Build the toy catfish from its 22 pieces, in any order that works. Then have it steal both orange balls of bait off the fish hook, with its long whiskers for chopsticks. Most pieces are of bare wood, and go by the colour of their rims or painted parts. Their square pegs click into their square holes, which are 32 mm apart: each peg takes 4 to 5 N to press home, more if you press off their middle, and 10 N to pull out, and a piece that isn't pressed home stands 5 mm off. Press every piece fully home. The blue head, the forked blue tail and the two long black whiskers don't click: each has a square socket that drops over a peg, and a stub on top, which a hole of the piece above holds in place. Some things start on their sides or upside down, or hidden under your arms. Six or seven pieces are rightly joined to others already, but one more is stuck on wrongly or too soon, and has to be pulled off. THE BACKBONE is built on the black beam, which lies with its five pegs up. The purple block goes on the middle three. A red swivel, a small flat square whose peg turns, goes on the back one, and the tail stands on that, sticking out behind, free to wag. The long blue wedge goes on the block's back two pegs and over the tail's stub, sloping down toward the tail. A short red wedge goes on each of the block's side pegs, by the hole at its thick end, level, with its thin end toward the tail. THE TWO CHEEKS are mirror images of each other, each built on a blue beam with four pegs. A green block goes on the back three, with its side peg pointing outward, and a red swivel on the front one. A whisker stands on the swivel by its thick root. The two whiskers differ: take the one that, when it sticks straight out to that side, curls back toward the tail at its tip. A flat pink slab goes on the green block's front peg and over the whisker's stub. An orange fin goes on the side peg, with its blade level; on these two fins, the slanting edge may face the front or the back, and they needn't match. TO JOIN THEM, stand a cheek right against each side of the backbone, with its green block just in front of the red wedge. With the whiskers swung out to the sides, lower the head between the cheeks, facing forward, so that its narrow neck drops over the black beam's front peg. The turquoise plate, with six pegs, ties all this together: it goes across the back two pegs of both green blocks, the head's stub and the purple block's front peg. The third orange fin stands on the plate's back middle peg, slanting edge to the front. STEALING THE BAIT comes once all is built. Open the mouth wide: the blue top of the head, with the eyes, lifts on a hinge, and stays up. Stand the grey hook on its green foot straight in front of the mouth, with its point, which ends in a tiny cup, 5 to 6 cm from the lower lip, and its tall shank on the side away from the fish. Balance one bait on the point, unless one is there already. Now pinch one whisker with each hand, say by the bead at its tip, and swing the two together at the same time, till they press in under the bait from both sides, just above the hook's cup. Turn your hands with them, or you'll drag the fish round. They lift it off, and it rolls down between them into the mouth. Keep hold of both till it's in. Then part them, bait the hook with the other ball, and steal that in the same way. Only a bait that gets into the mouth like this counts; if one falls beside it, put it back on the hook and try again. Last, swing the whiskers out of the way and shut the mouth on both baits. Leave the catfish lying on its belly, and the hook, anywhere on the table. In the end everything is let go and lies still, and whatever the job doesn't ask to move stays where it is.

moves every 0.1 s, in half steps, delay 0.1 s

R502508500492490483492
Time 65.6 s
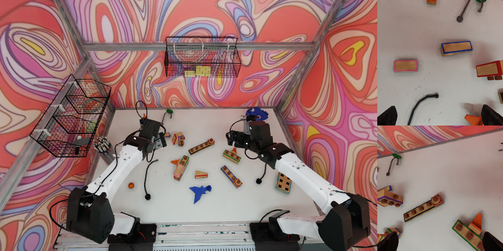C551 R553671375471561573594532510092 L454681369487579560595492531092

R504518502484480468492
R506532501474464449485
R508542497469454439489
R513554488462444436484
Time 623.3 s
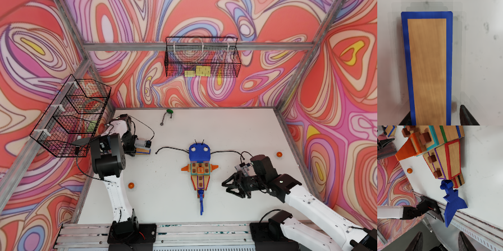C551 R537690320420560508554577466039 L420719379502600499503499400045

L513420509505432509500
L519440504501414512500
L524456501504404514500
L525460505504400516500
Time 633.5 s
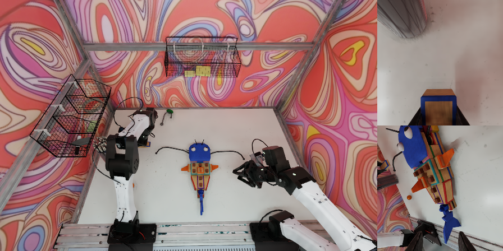C551 R554683333441574532564567462040 L430694382450586507504494600031

R542522501495504478500 L571332431496538498490
R521516493496500486500 L600380412490556501490
R514510496499500492500 L620420403490568501490
R512506499499502494500 L633462398490580501490
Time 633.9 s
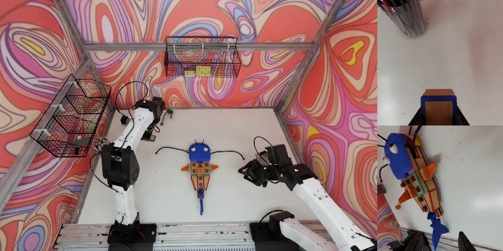C551 R557685333445578531567563461040 L445676373453586518527494596031

R510506499 L638484403492584501490
R510506499 L641494415496586500490
R508504499 L646496426502588496490
R508504499 L651496428503588494490
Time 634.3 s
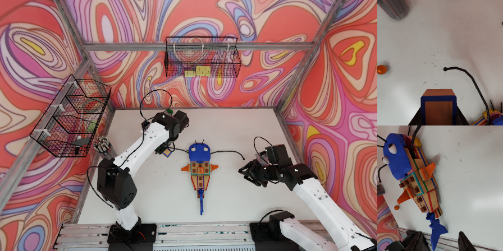C551 R557685333446578531568562461040 L472675355464586536572501569031

R508504499 L651494428505588493490
R508504499 L655504430503586494490
R508504499 L657516429502584496490
R508504499 L647550434502574496490
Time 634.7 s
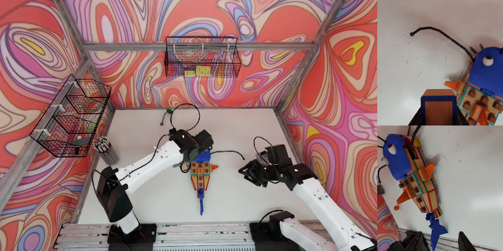C551 R557685333446578531568562461040 L494675344481586548594502535031

R506502499 L638582440500568496490
R504502500 L608610457500550496490
L590616473499538492490
L561592491501522488490
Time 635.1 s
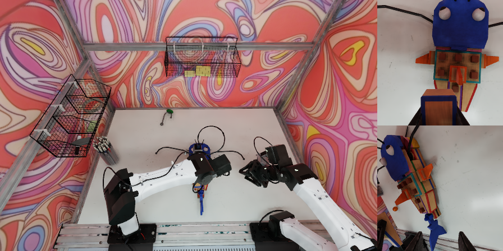C551 R558685333447579531568561460040 L509690333491586550600507505031

L545570503502512484490
L535538506502508484490
L527518505500506486490
L523506503501504488490
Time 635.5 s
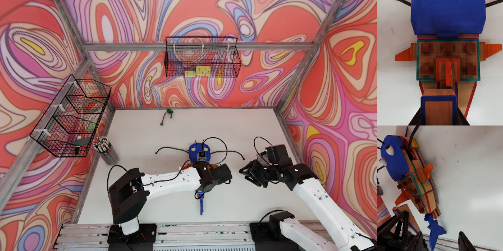C551 R558685333447579531568561460040 L512698334496586552600504502031

L516506500499504490490
L512506499497504492490
L510508499497504494490
L508508499497504494490
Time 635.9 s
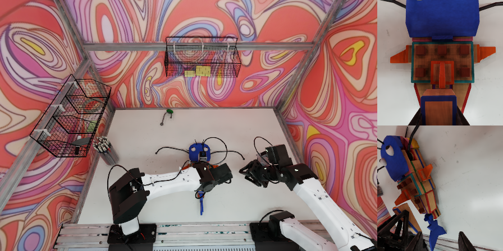C551 R558685333447579531568561460040 L513699334497585552600503501031

L510508499497504494490
L508508499497502494490
L508508497497502494490
L508508497497502494490
L510508499497502494490
L508508499497502494490
L508508499497502494490
L508506499497502494490
L510506499497502494490
L508514499497504494490
L508520501497504494490
L508520501497504494490
L508522501497504494490
L510522503497504494490
L508522501498504496490
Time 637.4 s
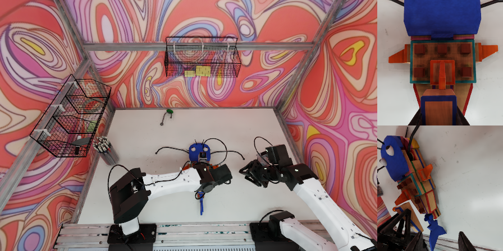C551 R558685333447579531568561460040 L513700334497585552600503501031

L508524503498504496490
L506526503498504496490
L506522503498504496490
L506518503497504494490
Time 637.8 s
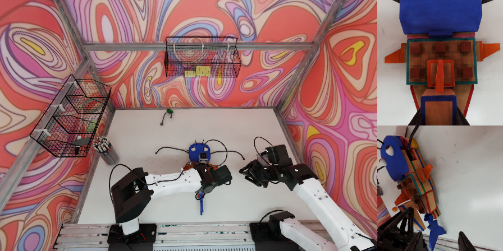C551 R558686333447579531568561460040 L513703334496585552600504500031

L506512503497502494490
L504510504497502494490
L504508504497502494490
L504508504497502494490
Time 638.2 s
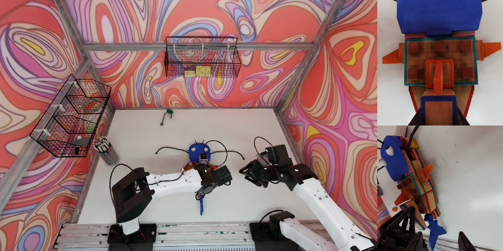C551 R558686333447579531568561460040 L514703334497585552600504499031

L504510502497502494490
L504508502497502494490
L504510502497502494490
L504510502497502494490
L502510502
L502508502
L502508502
L504506502
L504508502497502494490
L502506504497502494490
L503506506497502494490
L503506506497502494490
L503506506497500494490
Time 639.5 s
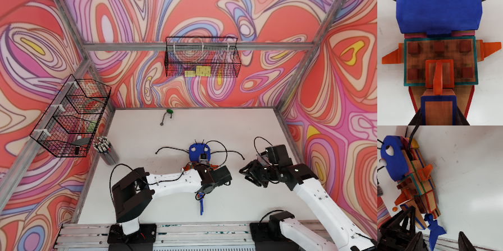C551 R558686333447579531568561460040 L513703334497585552600504499031

L504506504497500494490
L504506504497502494490
L504506504497502494490
L507506505497500494490
L504506504497500494490
L507506505497500494490
L507504505497500492490
L507504505497500492490
L507504505497500492490
L506504503497500492490
L506504503497502492490
L504504504497502494490
L504504502
